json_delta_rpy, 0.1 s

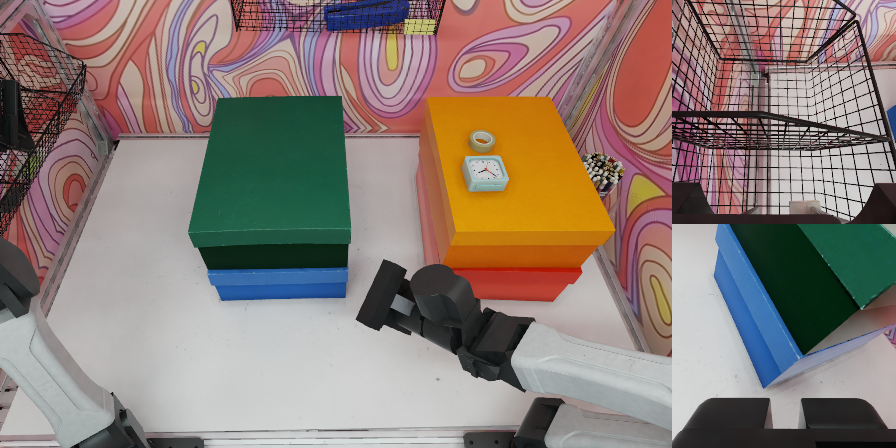R 237 -89 101, 64 59 -50, 77 -44 46, 0. L 414 508 286, 66 1 -76, -3 -100 -4, 45. Camera -110 3 768, 60 -1 -80, -2 -100 1

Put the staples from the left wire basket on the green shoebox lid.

{"left": {"position": {"x": 0.0, "y": 0.6, "z": -2.3}, "rotation": {"roll": -0.4, "pitch": 0.0, "yaw": -0.4}, "grip": 0.62}}
